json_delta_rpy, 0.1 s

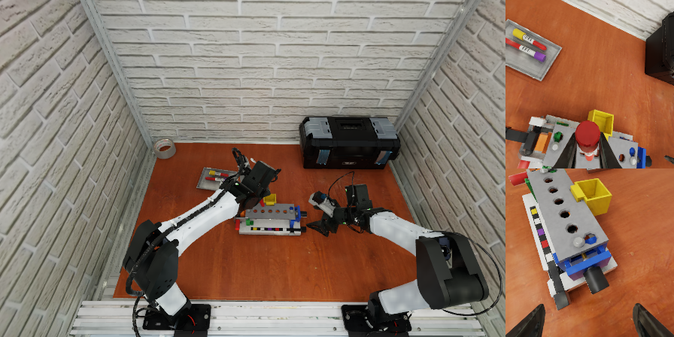R 310 -146 82, 33 69 -65, 90 -44 -1, 80. L 368 72 189, 69 -7 -72, 22 -93 30, 20. Camera -118 80 895, 62 0 -78, 0 -100 1

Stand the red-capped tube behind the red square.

{"right": {"grip": 0.86}, "left": {"position": {"x": -6.1, "y": -10.6, "z": 0.2}, "rotation": {"roll": 2.1, "pitch": -2.5, "yaw": -2.4}, "grip": 0.00}}
